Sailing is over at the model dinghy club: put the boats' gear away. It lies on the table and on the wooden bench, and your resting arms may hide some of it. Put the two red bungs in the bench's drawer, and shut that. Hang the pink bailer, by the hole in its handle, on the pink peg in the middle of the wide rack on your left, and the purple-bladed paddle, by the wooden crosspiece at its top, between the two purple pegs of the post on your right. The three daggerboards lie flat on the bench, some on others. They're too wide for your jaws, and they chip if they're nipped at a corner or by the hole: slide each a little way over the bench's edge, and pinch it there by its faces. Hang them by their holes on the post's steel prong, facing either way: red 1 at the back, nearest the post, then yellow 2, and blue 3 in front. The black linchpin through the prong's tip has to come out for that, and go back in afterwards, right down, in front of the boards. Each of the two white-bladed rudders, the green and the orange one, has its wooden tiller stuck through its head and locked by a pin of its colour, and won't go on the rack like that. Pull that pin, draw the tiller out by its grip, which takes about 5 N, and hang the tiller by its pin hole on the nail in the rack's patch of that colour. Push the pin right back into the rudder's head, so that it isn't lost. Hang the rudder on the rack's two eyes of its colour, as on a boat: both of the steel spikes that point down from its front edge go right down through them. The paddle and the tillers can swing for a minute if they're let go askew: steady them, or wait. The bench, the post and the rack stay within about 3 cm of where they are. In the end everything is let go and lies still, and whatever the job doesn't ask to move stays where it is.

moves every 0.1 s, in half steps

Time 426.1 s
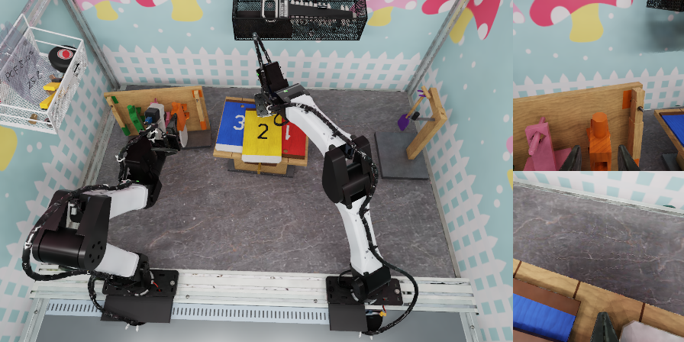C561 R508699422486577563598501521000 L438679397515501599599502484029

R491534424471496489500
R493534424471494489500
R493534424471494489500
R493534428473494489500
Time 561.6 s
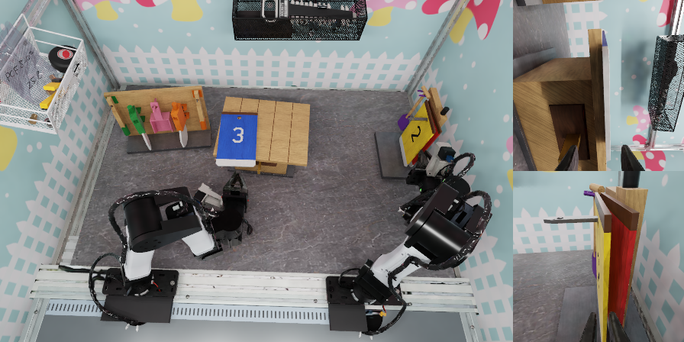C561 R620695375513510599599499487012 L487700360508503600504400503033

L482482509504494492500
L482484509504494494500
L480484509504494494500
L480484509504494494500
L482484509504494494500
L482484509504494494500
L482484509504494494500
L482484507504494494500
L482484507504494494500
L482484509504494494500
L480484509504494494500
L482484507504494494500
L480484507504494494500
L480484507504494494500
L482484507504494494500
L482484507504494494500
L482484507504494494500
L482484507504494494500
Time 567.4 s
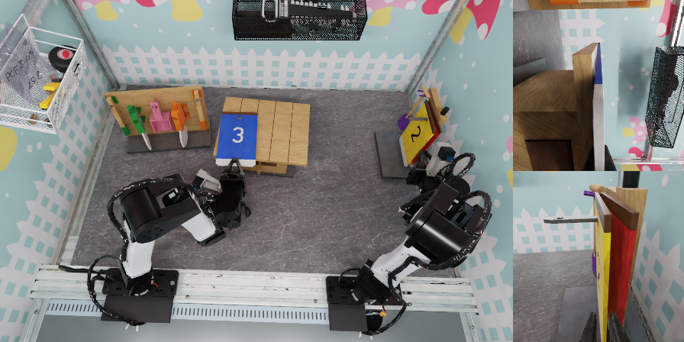C561 R620695375513510599599499487012 L484698372505502600501400502004

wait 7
R494494498500500506500 L500494498
R488490499500498510500 L500486496
R472476495497496522500 L502470492
R460470492493492532500 L505454486500504500496
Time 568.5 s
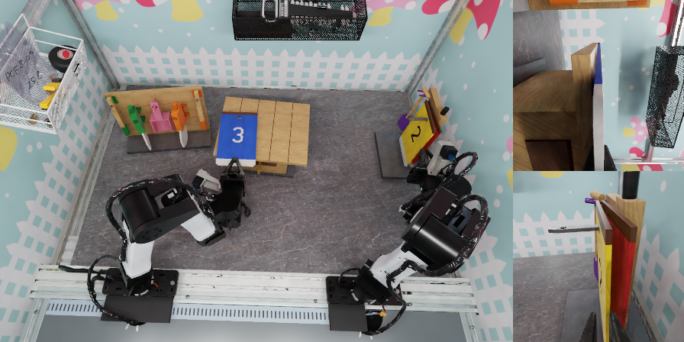C561 R619692374512510599599502487012 L484698372505502600502400502004

R444464491488488545505 L519438485502512496496
R437470489484486553505 L531430487504520492496
R434476491481484559505 L558436491506532490496
R434474493479484563500 L578440494505542488496
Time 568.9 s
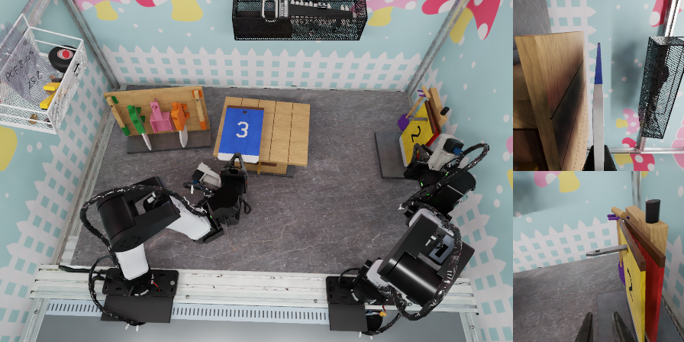C561 R610682372504513599598520493017 L488690371513501599500400501004

R434474493479484563500 L592440498507550486496
R432472491477484565500 L596434498509554484496
R429472489477484565505 L596428498509556482496
R429468489479484563505 L594422498511554479496
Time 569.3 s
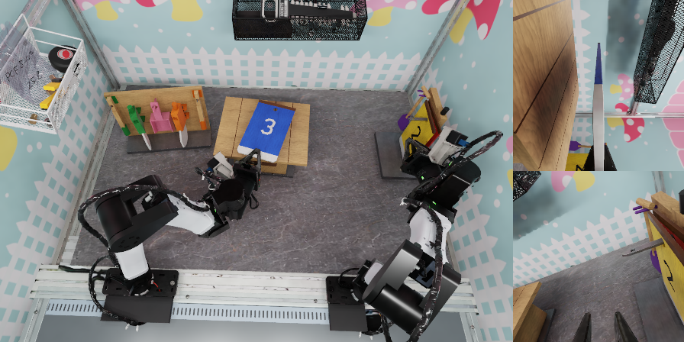C561 R601675371493519598590544497021 L502685372537499593496400501004

R427466487479484563506 L592420498511554477496
R427462487481484563500 L592420496511556477496
R427456487481484561500 L594424496511556479496
R429454485483484561500 L594434496509556482496
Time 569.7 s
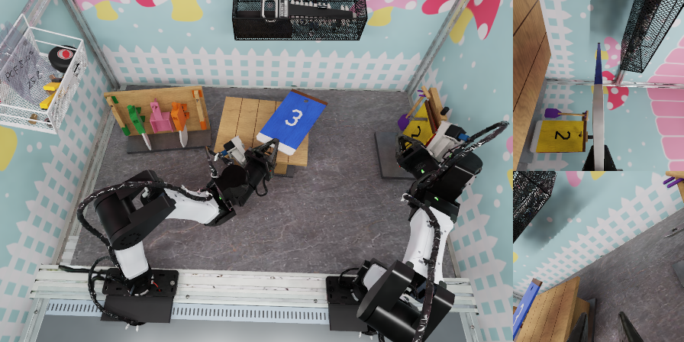C561 R591668369481522596575567499025 L515675373559491581486401499004

R429450485483484559500 L596442492509556484496
R429448485483484559500 L594444490507558484496
R431448487485484557500 L586442488509554484496
R439452487486486551500 L576442489509550484496
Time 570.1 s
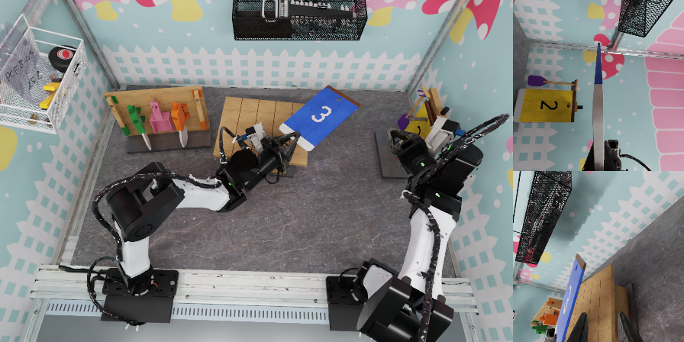C561 R581660368469522593555583499025 L529670374576486563481402501004

R447460488488488543500 L561446487507542486496
R464470492491490530500 L539458486505530488496
R470470493493492524500 L531460487506524490496
R474472493495492520500 L526462491506520490496
